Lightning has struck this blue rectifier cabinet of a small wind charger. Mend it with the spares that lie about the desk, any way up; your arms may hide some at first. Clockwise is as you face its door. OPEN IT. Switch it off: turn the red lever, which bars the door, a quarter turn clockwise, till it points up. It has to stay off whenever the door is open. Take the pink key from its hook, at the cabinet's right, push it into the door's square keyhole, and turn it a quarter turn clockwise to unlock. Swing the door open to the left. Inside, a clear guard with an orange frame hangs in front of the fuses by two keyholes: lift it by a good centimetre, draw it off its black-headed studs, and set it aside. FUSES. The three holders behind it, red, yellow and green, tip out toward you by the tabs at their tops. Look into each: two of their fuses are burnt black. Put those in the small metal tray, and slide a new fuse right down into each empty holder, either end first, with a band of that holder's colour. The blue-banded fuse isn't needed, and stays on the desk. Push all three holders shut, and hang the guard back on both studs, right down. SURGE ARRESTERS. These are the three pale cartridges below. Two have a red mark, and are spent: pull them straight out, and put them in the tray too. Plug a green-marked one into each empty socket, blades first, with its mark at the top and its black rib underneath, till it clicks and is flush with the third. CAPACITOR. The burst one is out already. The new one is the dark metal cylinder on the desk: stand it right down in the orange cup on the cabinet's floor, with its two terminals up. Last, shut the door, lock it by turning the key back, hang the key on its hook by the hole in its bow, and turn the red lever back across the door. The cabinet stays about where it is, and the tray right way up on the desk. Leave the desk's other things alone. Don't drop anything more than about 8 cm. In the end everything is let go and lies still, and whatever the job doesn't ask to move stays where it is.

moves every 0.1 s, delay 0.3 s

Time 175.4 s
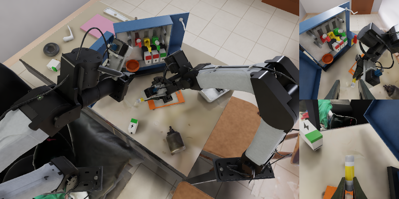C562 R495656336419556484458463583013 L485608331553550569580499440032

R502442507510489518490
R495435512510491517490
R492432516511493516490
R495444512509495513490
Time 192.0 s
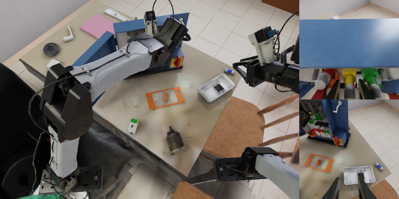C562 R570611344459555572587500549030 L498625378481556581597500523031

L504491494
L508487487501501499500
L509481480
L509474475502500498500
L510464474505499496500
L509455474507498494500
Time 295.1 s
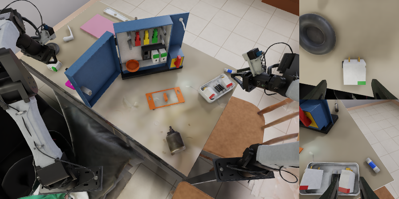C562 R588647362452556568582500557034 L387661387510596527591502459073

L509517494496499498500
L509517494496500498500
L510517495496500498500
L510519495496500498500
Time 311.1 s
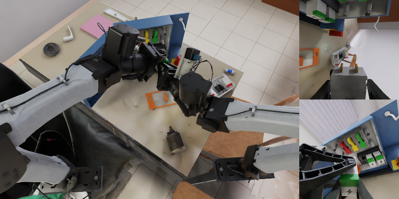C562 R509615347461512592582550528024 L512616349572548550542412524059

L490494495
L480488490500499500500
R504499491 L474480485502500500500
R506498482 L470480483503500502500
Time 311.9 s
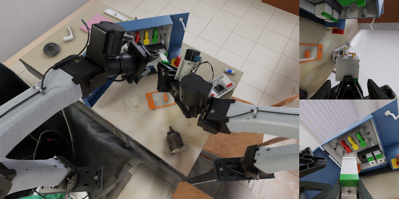C562 R510615346461512591582549529024 L504610344571549550542413526060

R501541513505505480490 L484494492513501518500
R502539514505506479490 L482493492514500518500
R501537517507506480490 L480492491514500520500
R501534514505505482490 L483489493513500516500
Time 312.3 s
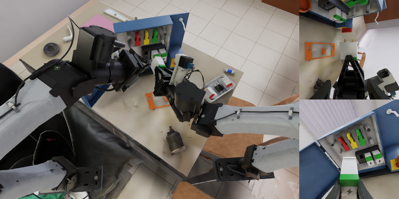C562 R508623347463508593587539531024 L496609334563558551557420519060

R500535515505505480490 L482487494513500517500
R498531517507505481490 L480487492513500519500
R498526516506505483490 L484486494513500516500
R495523520505504485490 L482480494515500517500
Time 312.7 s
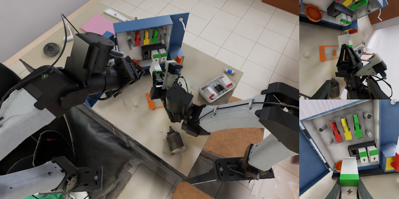C562 R506634351468509594593523529024 L490609328555563555570430511060

R492516526506504488490 L478481490515500520500
R491511532505503491490 L475481487516500522500
R492509532503502493490 L473479488518500523500
R493501521502500497490 L472478488519499523500
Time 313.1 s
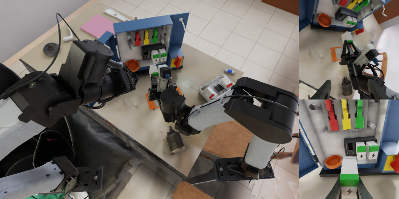C562 R505643357472508596596507528024 L485608323545567559582442504060

R493498510 L471479489519498524500
R494499502 L479480497515497517500
R495499502 L480480499514496515500
R496500502 L481482497513497514500
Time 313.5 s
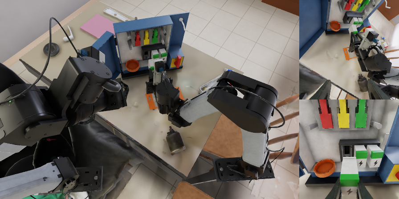C562 R504646366475507597597500525024 L477606314533569565592463493060

R497500501 L482483495513498514500
L486482500511497509500
L488482502510496508500
L490484501509497507500
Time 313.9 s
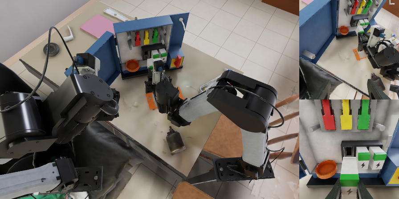C562 R503646366474507596597500526024 L471605310523567571597480488060

L492485500509497506500
L492485500509497505500
L492485501508497504500
L493485501508497504500
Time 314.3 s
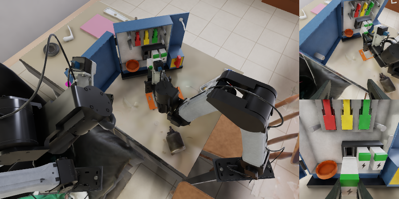C562 R502646366474507596597500526024 L468603308517564575599490486060

L493485500508497505500
L496486501507497503500
L498486504507497500500
L499487505506497499500
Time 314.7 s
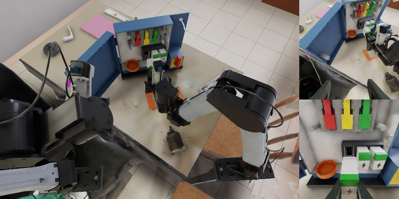C562 R502646366474507596597500526024 L465603306513563577599497485060

L500489505505497500500
L501490505504498501500
L501489504504498500500
L500491503504499500500
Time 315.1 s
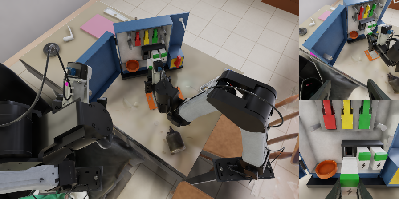C562 R502646366474507596597500526024 L464602306512561579599499486060

L500495502
L500498502
hold
hold
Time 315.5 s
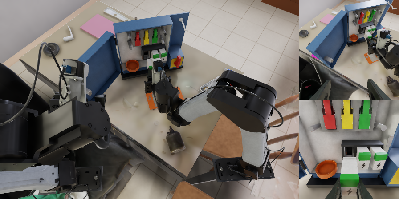C562 R502646366474507596597500526024 L464599307512558581599498487060

hold
hold
hold
R499501505
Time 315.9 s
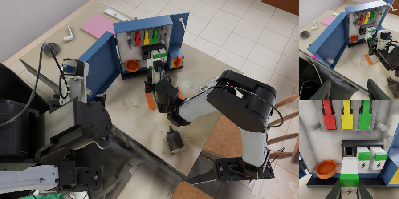C562 R502646366474507596597500526024 L464598307511557581599498488060

R498501510
R498501509
R498501509
R497501508
R497501509
R498501509
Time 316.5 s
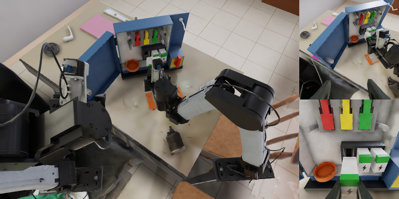C562 R502646368475507597597500525024 L464598307511557581599499488060

R498501509
R498501509
R498501508
R499501505
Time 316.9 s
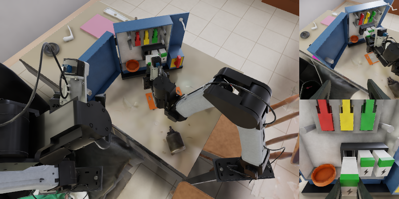C562 R501646371475507597597500525024 L464598307511557581599499487060

R499500502
hold
hold
R499500503
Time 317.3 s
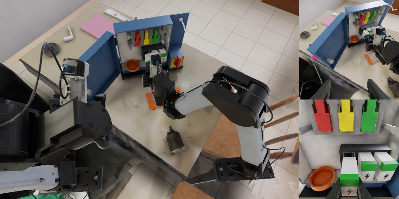C562 R500647373475507597597500525024 L464598307511557581599499487060

R499500506
R498500508
R498500509
R498501508
R498500508
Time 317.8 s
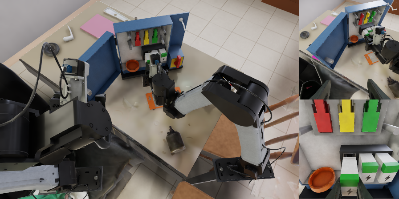C562 R500647374475507596597500526024 L464598307511557581599499487060

R499501506
R500501503
hold
hold
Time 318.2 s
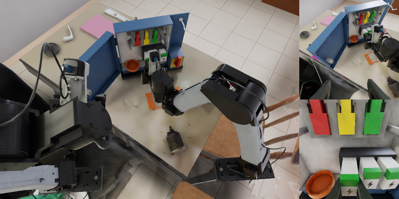C562 R499647377474507596597500526024 L464598307511557581599498487060

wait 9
R500501504
R499501507
R498500509
R498501508
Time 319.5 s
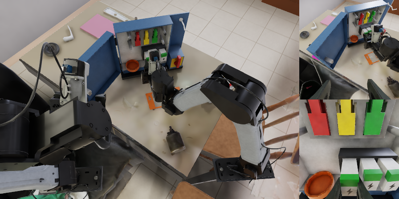C562 R499647378474507596597500526024 L464598307511557581599498487060

R499501505
R499500505
R499500502499501499514
R498500499499500499506
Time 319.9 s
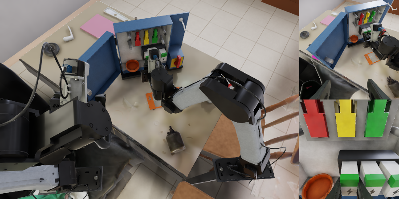C562 R499647379474507596597500526024 L464598307511557581599498487060

R500500494
R503500489
R503501485
R505501481
